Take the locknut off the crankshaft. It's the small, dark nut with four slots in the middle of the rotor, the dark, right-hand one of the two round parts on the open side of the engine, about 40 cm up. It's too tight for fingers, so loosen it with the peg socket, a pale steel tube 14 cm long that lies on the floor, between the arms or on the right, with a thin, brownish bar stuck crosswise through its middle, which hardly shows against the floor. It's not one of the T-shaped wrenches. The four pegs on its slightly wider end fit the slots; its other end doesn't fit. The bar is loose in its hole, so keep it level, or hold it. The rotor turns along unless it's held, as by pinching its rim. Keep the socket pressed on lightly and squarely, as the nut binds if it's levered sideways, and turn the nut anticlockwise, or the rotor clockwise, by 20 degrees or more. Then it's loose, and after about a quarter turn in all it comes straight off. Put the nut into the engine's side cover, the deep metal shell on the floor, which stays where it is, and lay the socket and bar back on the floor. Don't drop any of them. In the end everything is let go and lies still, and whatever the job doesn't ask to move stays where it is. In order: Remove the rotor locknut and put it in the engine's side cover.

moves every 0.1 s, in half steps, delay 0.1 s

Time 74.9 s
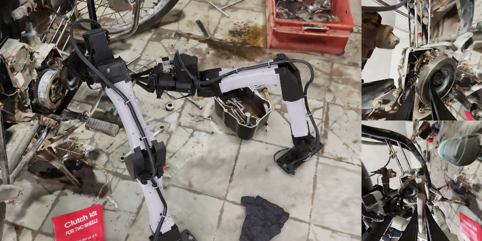C550 R461733490405519524517598488010 L411706478427545551554584503028

R610540459467478460491 L527478479504498500505
R610536457466480464491 L535468476508498501500
R607534449468482466491 L540464471510498503500
R609532435469482470491 L546466473518494504500
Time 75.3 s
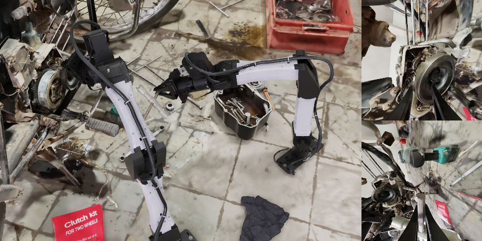C550 R481748489418555517551583477010 L411707477425545549553585504033

R608536425469482472491 L551470476523492507500
R611540419471482474491 L550480486533486510500
R611544417471484474491 L545492491539482511500
R612548411471484472491 L537504494541476511500
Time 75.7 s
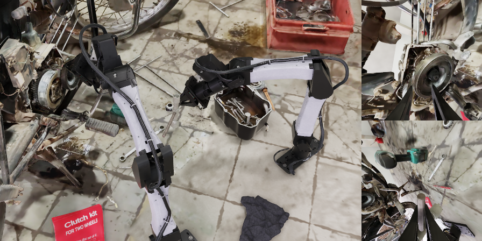C550 R500758484432572510568568472010 L414706477417530548545586523033

R610552405471484470491 L535516496541474509500
R612556407469486470491 L536528500539476509500
R612560409470488468491 L538540505537476507500
R611564415470488466491 L537550509532478504500
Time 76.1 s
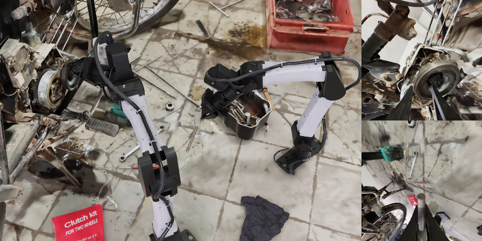C550 R516767476446584503580552470010 L416710478411515542535583544033

R607566416470488466491 L526532503535474508500
R588572424472490466491 L513512494533474508500
R573578432472490464491 L509510491526478505500
R551584444474492465491 L503504494518486504500
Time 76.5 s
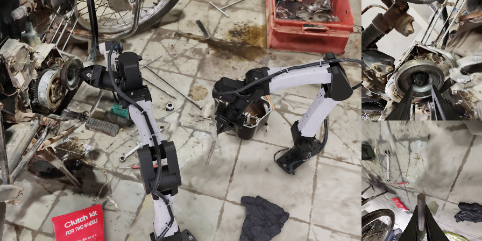C550 R529778469464593495589533469010 L417716481405504532524575561033

R540596453475492461491 L499496496512492501500
R532598456477492459491 L498492498508498501500
R531592460477492461491 L496486498508500501500
R529566461477492471491 L500480496510500501500
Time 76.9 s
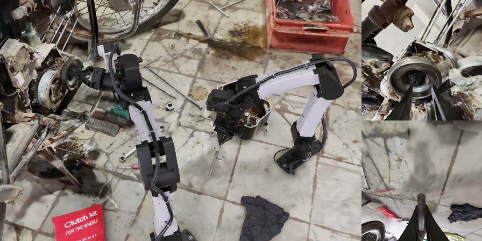C550 R531790468480598492594517469010 L416719482405504530523575562033

R527548463478492479491 L499476496510500501500
R524528465482494486491 L501474494512502501500
R524520465481494490491 L503470494512502501500
R523516464483494492491 L505468493512502501500
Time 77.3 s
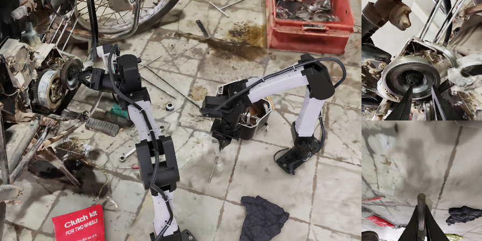C550 R531794468485598490595511469010 L415720482405504529522576561033

R523514464483494492491 L505468493512502501500
R523514464483494492491 L505468493512502501500
R523514464483494492491 L505470495512502501500
R522514470485496492491 L505470495510502503500
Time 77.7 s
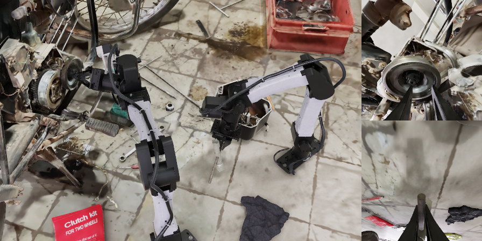C550 R532795467487598488595509470010 L415719482405504529523575563033

R515510476489496495491 L505472493508502503500
R508504483492498497491 L505478493
R503500488 L505482495
R503500492 L502490498
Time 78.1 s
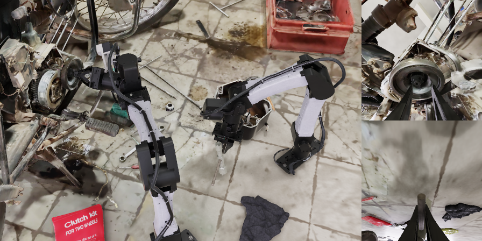C550 R534796464489598483595506470010 L415715481405502530522572565033

R502502496
L502504502
L500504502
L500504502
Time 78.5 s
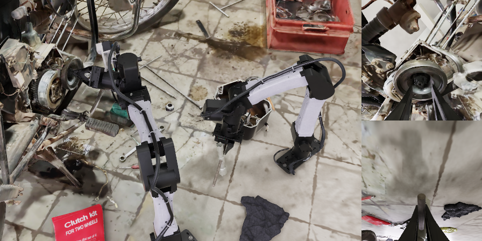C550 R534796463489598482595505471010 L415715481405502530522572566033

L500504502
L500504502
L500504500
L500504500
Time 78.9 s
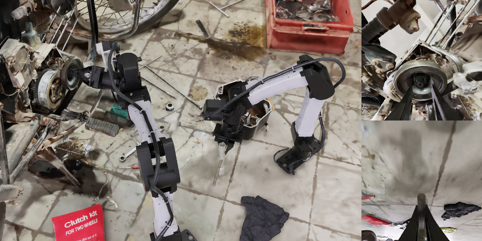C550 R534796463489598482595505471010 L415715481405502530522572566033

L500504502
L500504502
L500504500
L500504500
L500504500
L500504500
R500506502 L500504500
R498512502 L498504500
R494522503502500498491 L496504500
R489530505504500497491 L492504497
R481526510505500495491 L490504497
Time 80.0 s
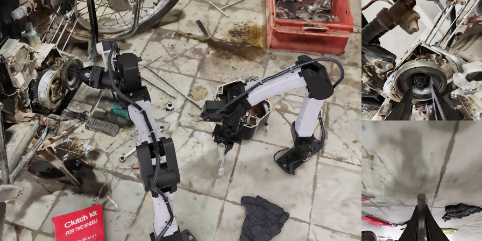C550 R533799464489598483595505470010 L415715481405502531522572565033

R474516513505500495491 L489506495
R462506515504500497491 L487506492
R453500518504498497491 L487506492
R453506522505498495491 L487506494
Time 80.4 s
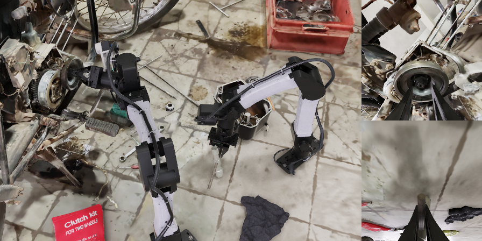C550 R529802463492598483596502471010 L414715481405501531522572566033

R457510523507498493491 L486506496
R461514525507498493491 L488508499
R455508525506498499491 L488506501
R449504524506498503491 L488506501
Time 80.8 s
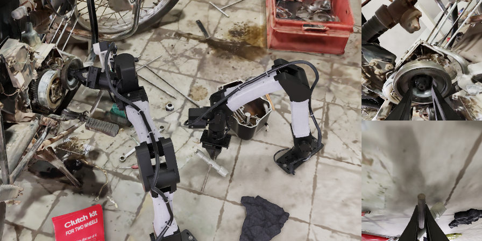C550 R525807465500599485596496471010 L413715481405501531522572566033

R453504520506498503491 L488506501
R464500518 L490506501
R472502517 L492506503
R474500517505498505491 L492506503
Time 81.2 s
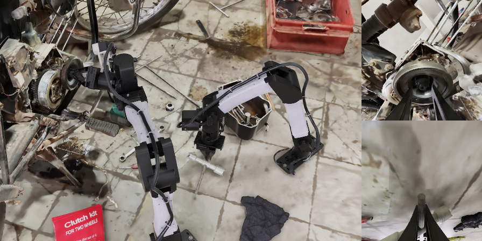C550 R522809466502599487596494471010 L413715480405501531522572566033

R472502517505498505491 L492506503
R472504517505498505491 L494506503
R472498517503498506491 L496506503
R472496515503498506491 L497506506
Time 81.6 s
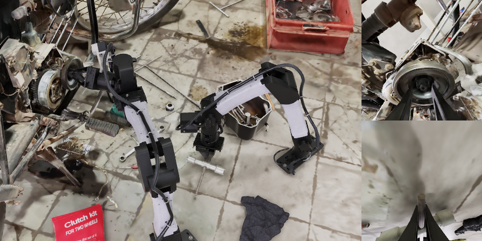C550 R522812467504599488595493471010 L412715480405502531522572566033

R470498514505498507491 L498504504
R470498514505500509491
R472494515505500509491
R476490513503500506491
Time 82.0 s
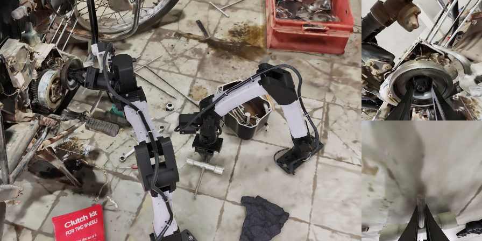C550 R520813467503599489596494471010 L412716481405502530522573565033

R478490513503500506491
R478490513503500506491
R478490513503500506491
R480490512
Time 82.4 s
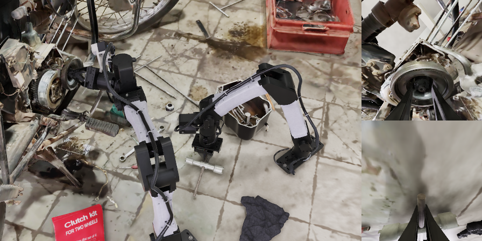C550 R519813468502599489596495471010 L412716481405502530522573565033

R487492508
R493496505
hold
hold
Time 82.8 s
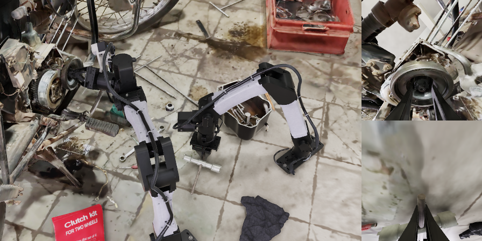C550 R518812469501599490596497471010 L412716481405502530522573565033

hold
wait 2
R500500498498500500504
hold
R500500498500500500514
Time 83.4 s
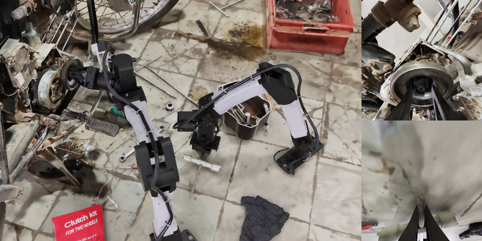C550 R518812469500600490596497471010 L412716481405502530522573565033

L500498502
R502502498500500498512
R510506499
R510492499500500496511 L498500502
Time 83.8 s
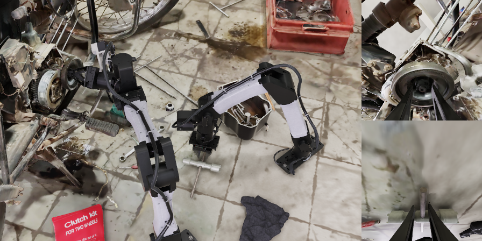C550 R516811469499599489596498471026 L412715481405502530522572565033

R510480499500500496509
R506452503500500498508
R499426506 L500500502
R495390522501506504500 L500498502
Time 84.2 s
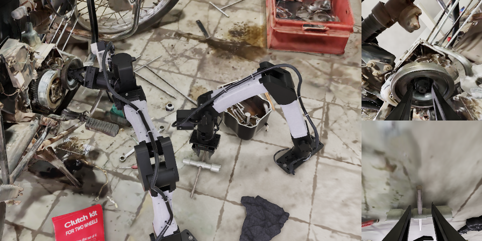C550 R518805469505599489595492471038 L411715481405502530522573565033

R493362539501512508500
R495348574503522512500
R502348597503530512500
R518374629503540508500
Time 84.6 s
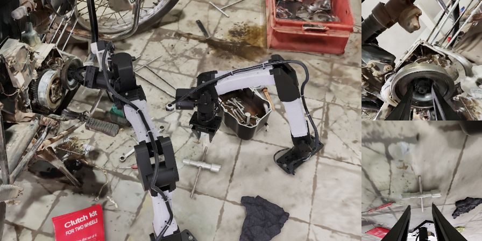C550 R518782481501599488590494458038 L411715481405502530522573565033

R528396649503548506500
R547426661503554504500
R558446666503556504500
R581468661502558500500
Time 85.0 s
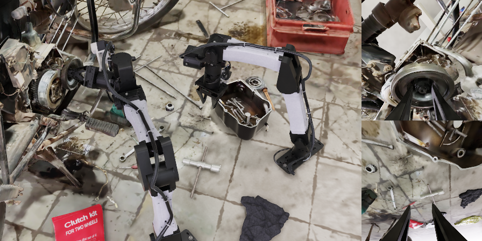C550 R526769510494599490572497431038 L411715481405502530522573565033

R593480659500558498500
R613490647498558498500
R622498640498558498500
R636504624497558496500
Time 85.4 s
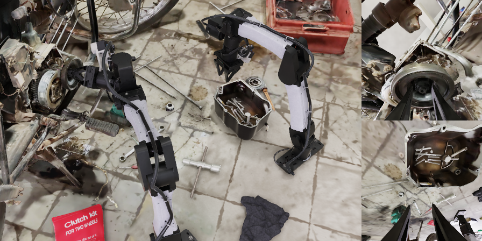C550 R545766538490599494542499409038 L411715481405502530522573565033

R643504612497558496500
R655508596497558496500
R663510587496558498500
R655510565496554498500
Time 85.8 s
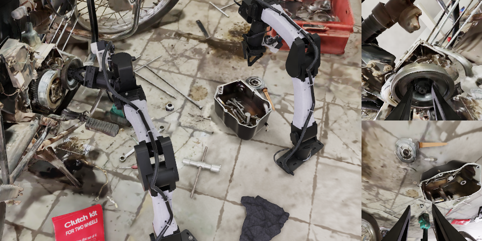C550 R573766556489599498507499400038 L411715481405502530522573565033

R643510552494548497500
R601510533494534497500
R568512522494522497500
R531512508494510497500
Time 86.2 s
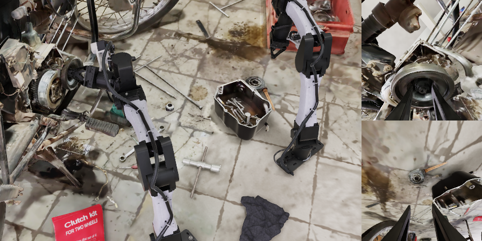C550 R589766562488599500487499401038 L411715481405502530522573565033

R512510499494504497500
R504508497
R504508497
R504508497
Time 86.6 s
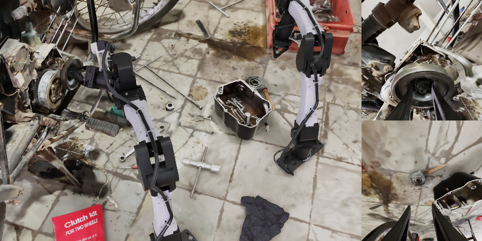C550 R590766563489599500486499401038 L411715481405502530522573565033

R504510497
R504508499
R504506499
hold
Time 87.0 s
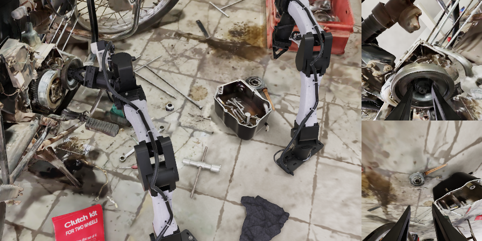C550 R590767563489599498486497401038 L411715481405502530522573565033

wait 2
L500500500500500500495
L500500500500500500495
L500500500500500500495
L500500500500500500495
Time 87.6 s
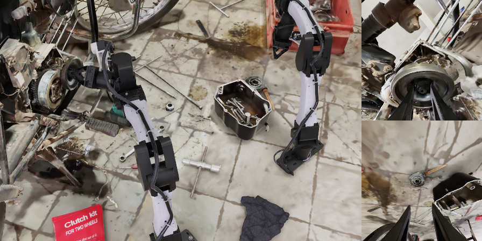C550 R591767563489599498486497401038 L411715481405502531522573565028

L500500500500498500495
L500500500500498500495
L500500500500498500495
L500500500500498500509
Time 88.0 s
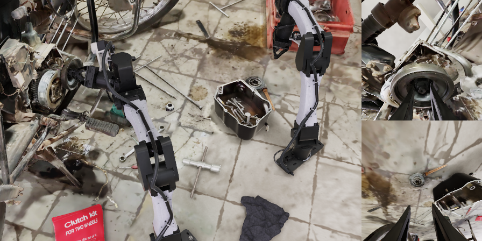C550 R591767563490599498486497401038 L411715481405502531522573565027

hold
hold
hold
hold
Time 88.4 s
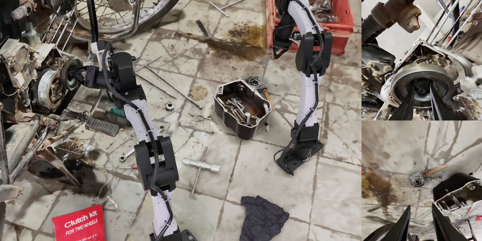C550 R591767563490599498486497401038 L411715481405502530522573565027

L500500500510500497500
L500500500519500494500
L500500500536500488500
L500500500550500484500
L500502500561500481500
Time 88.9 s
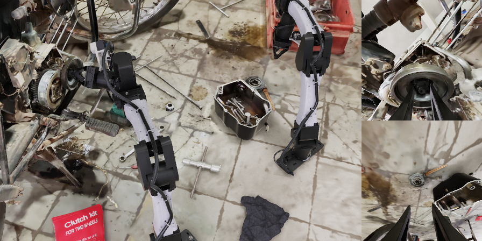C550 R591767563490599498486497401038 L411715481405502530525561575027

L502502500565500480500
L502502500567500480500
L502504500567500480500
L502504500559500483500
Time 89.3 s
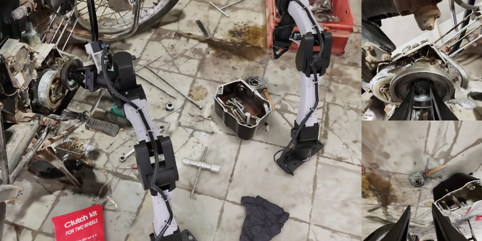C550 R591767563490599498486497401038 L411715481404502529528537589027

L502504500550500486500
L502504502533502490500
L502504502521502493500
L502504502513502496500
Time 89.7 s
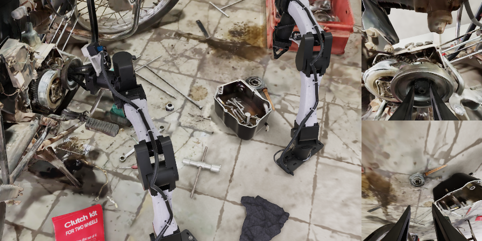C550 R591767563490599498486497401038 L412715481404502529529518594027

L502504502508502497500
L502504502506502499500
L500504502
L500504502
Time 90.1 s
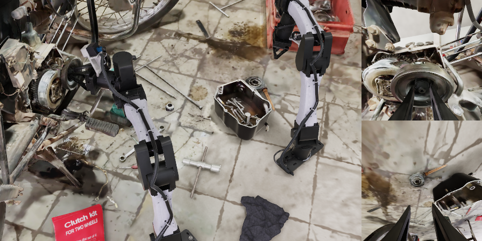C550 R591767562490599498486497401038 L412715481404502529529516594027

L500504502
L502504502510502497500
L502504502519502494500
L502504502533502490500
L502504502546502486500
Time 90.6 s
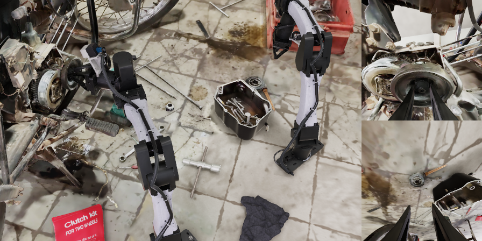C550 R591767562490599498486497401038 L412715481404502529529509595027

L502504502557502483500
L502504502561504481500
L500502502563504482500
L500502504563504482500
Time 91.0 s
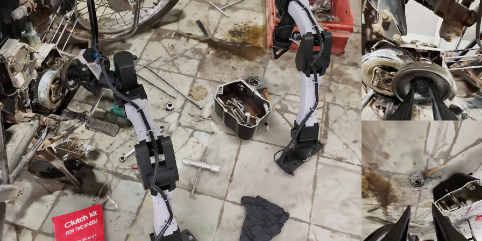C550 R591767562490599498486497401038 L412715481404502528527477594027

L500502504555504483500
L500504504546506486500
L500502504529506492500
L500502504517506494500
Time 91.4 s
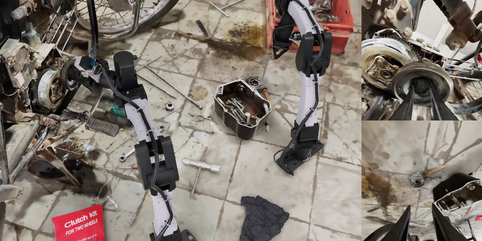C550 R591767562490599498486497401038 L412715481404502527524457587027

L500502504508506497500
L500502504504506499500
L500502504502506498500
L500502504502506498500
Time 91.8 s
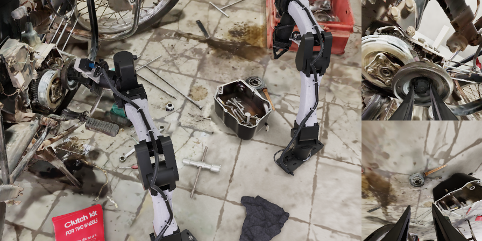C550 R591767562490599498486497401038 L412715481404502527524454586027

L500502504502506500500
L500502504
L501504504502506498500
L501504504506506497500
L504502502513506496500
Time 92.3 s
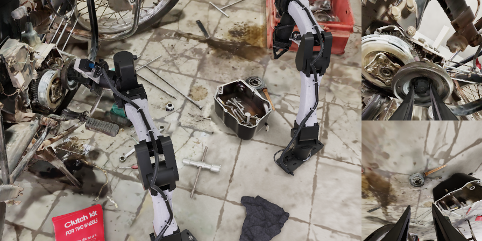C550 R591767562490599498486497401038 L412715481404502527523452585027

L506502503519506494500
L508502501519506494500
L510502501519506494500
L514502500515506496500
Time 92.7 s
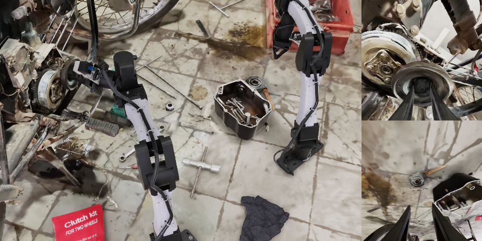C550 R591767562490599498486497401038 L412715481404502527522446581027

L518502498508506497500
L523504495504506499500
L525504491
L531504490
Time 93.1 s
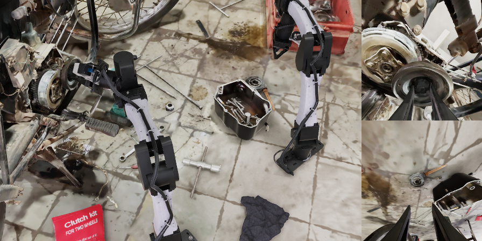C550 R591767562490599498486497401038 L412715481404502527521442579027

L531502492
L531502490
L534502488
L534500484
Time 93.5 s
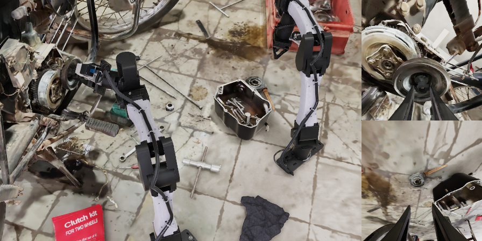C550 R591767562490599498486497401038 L415716481404502529523443579027

L533496480
L529494479
L529496477
L529498477
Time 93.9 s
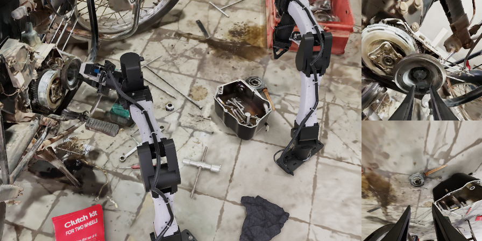C550 R591767562490599498486497401038 L418715481405502530524443578027

L527500479
L521498480
L517498480
L514498482
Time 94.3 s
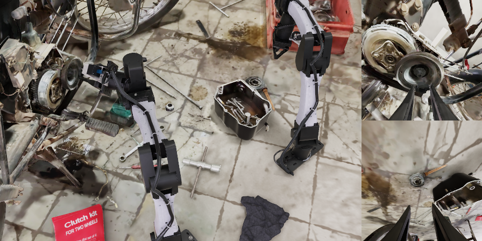C550 R591767562490599498486497401038 L419716481405502530524443579027

L514498482
L514496482
L512494485
L507496491
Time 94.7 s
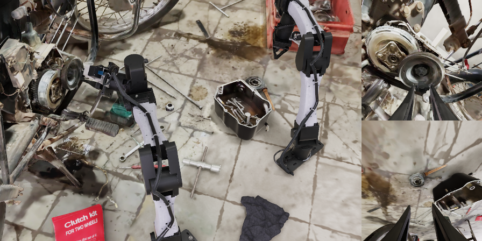C550 R591767562490599498486497401038 L421715479405502530524442578027

L502502496
L502506502
L502504502
hold
